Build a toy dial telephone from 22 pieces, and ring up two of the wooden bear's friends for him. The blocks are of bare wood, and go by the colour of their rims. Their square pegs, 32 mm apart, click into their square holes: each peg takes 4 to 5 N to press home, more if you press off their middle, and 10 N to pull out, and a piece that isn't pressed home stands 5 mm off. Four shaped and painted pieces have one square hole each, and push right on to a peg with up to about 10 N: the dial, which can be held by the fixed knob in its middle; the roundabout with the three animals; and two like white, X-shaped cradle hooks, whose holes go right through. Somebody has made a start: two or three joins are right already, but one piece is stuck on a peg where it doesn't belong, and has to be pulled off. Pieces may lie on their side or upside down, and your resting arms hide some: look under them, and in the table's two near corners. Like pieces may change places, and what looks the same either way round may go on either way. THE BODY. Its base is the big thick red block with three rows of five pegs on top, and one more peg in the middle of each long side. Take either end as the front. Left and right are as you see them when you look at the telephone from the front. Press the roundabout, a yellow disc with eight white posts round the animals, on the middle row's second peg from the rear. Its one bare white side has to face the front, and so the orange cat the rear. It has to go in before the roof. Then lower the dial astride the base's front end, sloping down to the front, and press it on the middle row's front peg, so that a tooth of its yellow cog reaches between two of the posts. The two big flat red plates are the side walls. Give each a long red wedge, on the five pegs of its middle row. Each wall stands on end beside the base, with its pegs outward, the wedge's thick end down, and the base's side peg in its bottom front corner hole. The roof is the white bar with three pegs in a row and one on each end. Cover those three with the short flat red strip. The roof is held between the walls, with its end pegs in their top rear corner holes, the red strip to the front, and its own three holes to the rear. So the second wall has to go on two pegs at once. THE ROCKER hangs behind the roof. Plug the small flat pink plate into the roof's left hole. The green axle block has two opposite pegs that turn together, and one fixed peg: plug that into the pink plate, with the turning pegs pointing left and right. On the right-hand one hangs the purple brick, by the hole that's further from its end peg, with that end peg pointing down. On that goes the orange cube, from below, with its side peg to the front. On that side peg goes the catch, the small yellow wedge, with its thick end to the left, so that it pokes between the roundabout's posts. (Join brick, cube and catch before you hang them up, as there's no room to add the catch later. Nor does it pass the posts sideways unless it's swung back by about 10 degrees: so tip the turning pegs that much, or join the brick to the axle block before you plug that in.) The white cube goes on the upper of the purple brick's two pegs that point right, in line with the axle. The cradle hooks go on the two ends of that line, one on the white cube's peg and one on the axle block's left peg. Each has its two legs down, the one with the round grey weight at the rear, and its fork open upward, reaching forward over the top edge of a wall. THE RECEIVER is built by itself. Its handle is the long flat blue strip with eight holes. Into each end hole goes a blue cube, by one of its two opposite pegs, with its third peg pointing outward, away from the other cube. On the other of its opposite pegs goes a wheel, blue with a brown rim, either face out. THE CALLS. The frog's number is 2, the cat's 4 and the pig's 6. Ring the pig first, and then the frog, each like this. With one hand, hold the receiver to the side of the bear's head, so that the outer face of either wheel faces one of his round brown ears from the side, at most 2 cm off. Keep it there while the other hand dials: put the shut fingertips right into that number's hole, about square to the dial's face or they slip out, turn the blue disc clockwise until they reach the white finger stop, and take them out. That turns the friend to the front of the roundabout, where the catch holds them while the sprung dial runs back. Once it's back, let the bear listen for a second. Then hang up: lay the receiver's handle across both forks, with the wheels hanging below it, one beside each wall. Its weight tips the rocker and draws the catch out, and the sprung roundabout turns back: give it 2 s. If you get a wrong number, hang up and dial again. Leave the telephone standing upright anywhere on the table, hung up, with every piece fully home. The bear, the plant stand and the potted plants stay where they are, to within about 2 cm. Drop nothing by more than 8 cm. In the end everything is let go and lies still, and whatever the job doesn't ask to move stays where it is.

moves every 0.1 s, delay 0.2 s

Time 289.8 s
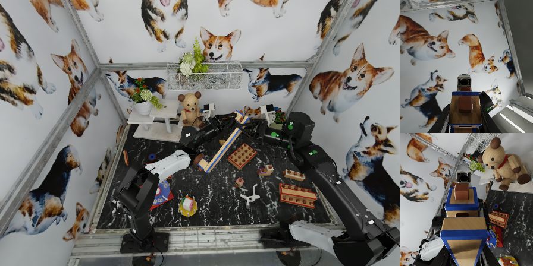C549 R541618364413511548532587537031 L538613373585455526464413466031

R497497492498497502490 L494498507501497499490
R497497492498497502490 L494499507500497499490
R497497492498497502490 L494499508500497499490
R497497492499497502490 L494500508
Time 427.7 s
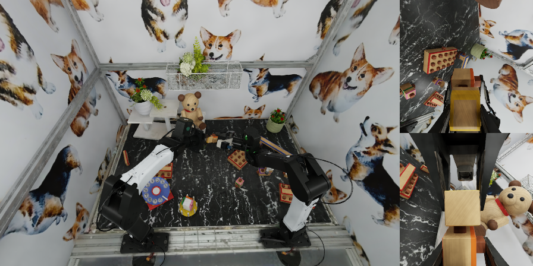C549 R519666388407510536514420559043 L514660384570551550517420558031

L502507503
L501507503
L502507503
L502507503
L501507503
L502507503
L502507503
L501507503
L502507503
L502507503
L501507503
L501507503
L502507503
L502507503
L501507503
L502507503
L502507503
L502507503
L501507503
L501507503
L501507502
L501507502
L501507502
R497493496502498501490 L500512500497500501490
R495486494505497502490 L499517499495500502490
R496484494505497503490 L498519498494500502490
R496483495506497503490 L497522497494500503490
R496481495506497503490 L496524497493499503490
R497480496507497503490 L496525496492499504490
R497479496507498504490 L495527496492499504490
R497477496508498504490 L495528496491499505490
R497477496508498504490 L494529495491499505490
R498476496508498504490 L494530495491499505490
R495478493508496504490 L496526496492499504490
R493479490507495504490 L499523497494500503490
R492483489506494503490 L500518498495501502490
R491487488504494502490 L501513499497501501490
R494491492503496502490 L500510499
R497496496501498501490 L500507500498500500490
R497495496 L500507500
R497495496 L500508499
R497495496 L500508500
R497495496 L500508500
R497495496 L500508500
R497495496 L500508500
R497496496 L500508499
R497496496 L500508499
R497496496 L500508500
R497496496 L500508499
R497496496 L500507499
R497496496 L500508499
R498496496 L500508499
R497496496 L500508500
R496490495503497502490 L498514499496500502490
R495485494505497503490 L497519499494499503490
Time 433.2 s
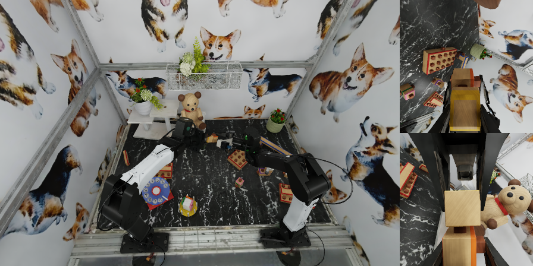C549 R519666388407510537515421559043 L514660385570551551516420557031

R496482495506497503490 L496523498493499504490
R497480495507497503490 L495526497492499505490
R497477496508498504490 L494528496491499505490
R497475496509498504490 L493531496490498506490
R498474497509498504490 L493533495490498506490
R498472497509498505490 L493535494489498507490
R498471497510498505490 L492537494488498507490
R499470497510499505490 L492538493488498507490
R496473494509497504490 L495532494490499506490
R493477491508495504490 L499526495492500504490
R492482490506494503490 L501519497495501503490
R491487488504494502490 L502512499497501501490
R494492492503496502490 L500510500
R497496496501498501490 L500508500498500501490
R497496496 L500508500
R497496496 L500508500
R497496496 L500508500
R497496496 L500508500
R497496496 L500508500
R497496496 L500507500
R497496496 L500508500
R497496496 L500508500
R496490495504497502490 L498514499496499503490
R495483494506497503490 L497520499494498505490
R496480495507497503490 L495524498493498506490
R497478496508498504490 L494528497491497506490
R498475496508498504490 L493531496490497507490
R498473497509498505490 L491534495489497508490
R498471497510498505490 L491537494488497508490
R499469497511499505490 L490539494488497509490
R499468498511499505490 L489540494487496509490
R499467498512499505490 L488542493487496510490
R497471494510497505490 L492535495489497508490
R494475491509495504490 L496528496491498506490
R492481490507495503490 L499520498494499504490
R491487488505494502490 L502512499497500502490
R494492492503496501490 L501509499
R497496496502498501490 L501507500498500501490
R497496496 L500507500
R497496496 L500507500
R497496496 L500507500
R497496496 L500507500
R497496496 L500507500
R497496496 L500507500
R497496496 L500507500
R497496496 L500507500
R497496496 L493500496
R497496496 L487493491500500501490
R497496496 L483489488
R498497497 L482487484
L485491488
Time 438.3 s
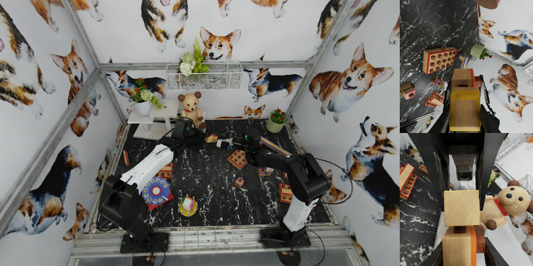C549 R519665388407508536515420558043 L513659384570551550517420558031

R504505504497503498490 L489496491
R507508508496505498490 L494501495
R508508509496505497490 L496503498
R508508509496505497490 L497505499499499501490
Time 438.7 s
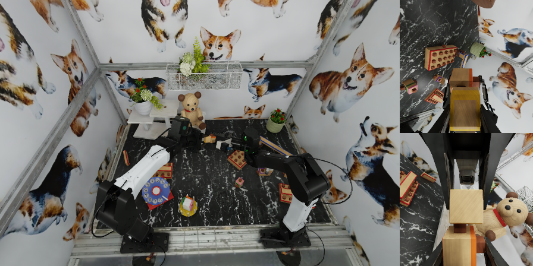C549 R516663385405505531514418556043 L511657382570551550517420558031

R508508509496505497490 L499508500499498502490
R508508509496505497490 L499508501
R508508509496505497490 L498508501
R507508509496505498490 L497507501
R507506508497505498490 L497506501
R506505508498505498490 L497505501
R506505508498505498490 L497505501
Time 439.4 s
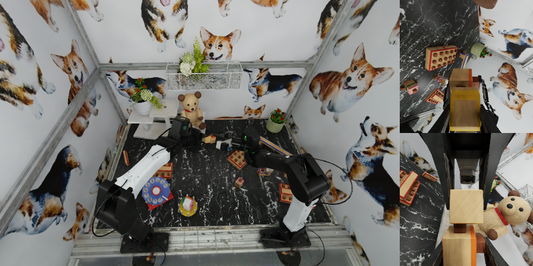C549 R517663385405506531513419558043 L511658382570551550517420558031

R506505508499504499490 L497505501
R506505508499504499490 L497504500
R506504508499504499490 L497504500
R505504508499504499490 L497504500
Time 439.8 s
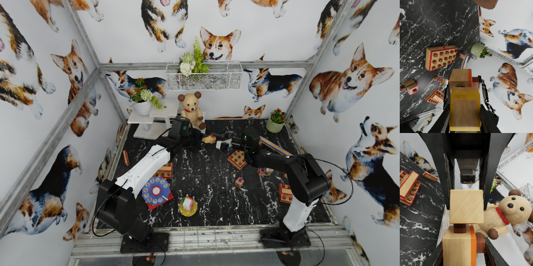C549 R517664385405507531513420558043 L511658382570551550517420558031

R505504508499504499490 L497504500
R505504508499504499490 L497504500
R506504508499504499490 L497504500
R505504507499504499490 L497504500
R505503507499504499490 L498503499
R505503507500504499490 L498501499
R504503506500504499490 L499501498
R504502506500503499490 L499500498
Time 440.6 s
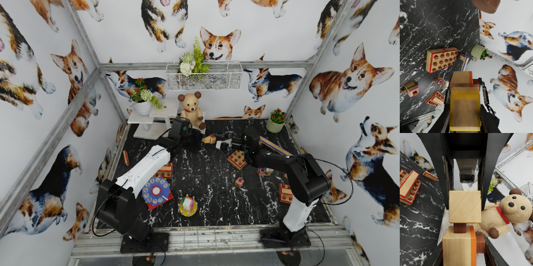C549 R517664385405508531513420559043 L511659383569552551517420558031

R504502506500503499490 L500500498
R504502506500503499490 L500500498
R504502506500503499490 L500500498
R504502506500503499490 L500499498
R504502506500503500490 L500500498
R504502505499503500490 L500500498
R504503505 L500499498
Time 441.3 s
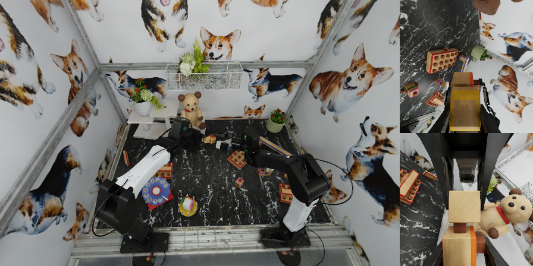C549 R517664385405508532513420558043 L510659383568552551517420558031

R503503504 L500500498
R503503504 L500499498
R503503504 L501501497
R503502504 L503502496500500499490
R503503504 L504502495
R503503504 L504500496502500498490
R502501502 L502498495
R501501502 L501497493
